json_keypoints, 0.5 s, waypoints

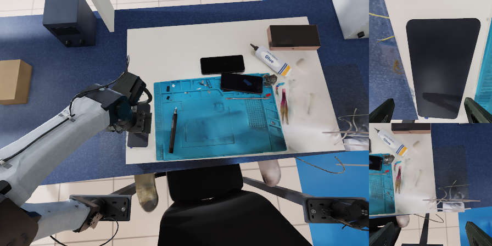R 280 -443 297, 45 2 -89, 1 -100 -1, 92. L 278 293 36, -1 8 -100, -2 -100 -8, 92. Camera 162 109 619, 21 1 -98, 1 -100 0
{"right": {"points": [225.9, -444.4, 403.9, 279.1, -386.5, 297.4, 280.7, -498.7, 296.2]}, "left": {"points": [278.4, 283.3, 156.1, 276.6, 237.1, 32.0, 278.9, 348.9, 41.0]}}

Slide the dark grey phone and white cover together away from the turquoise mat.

{"left": {"points": [275.5, 279.5, 152.1, 272.7, 233.0, 28.1, 274.8, 344.9, 36.8]}}
